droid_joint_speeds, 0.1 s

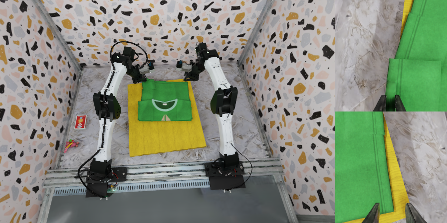R joints 9 144 145 -75 -27 -67, 521 -145 131, 19 49 -85, 97 -21 9, 33. L joints -14 148 151 -72 25 61, 534 102 116, 21 -49 -85, -97 -21 -12, 12. Camera -172 8 960, 49 -3 -87, -6 -100 1

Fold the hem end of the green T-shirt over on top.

[-0.01, 0.18, 0.37, -0.26, 0.00, 0.00, 0.65, 0.00, 0.00, 0.00, 0.00, 0.00, 0.00, 1.00]
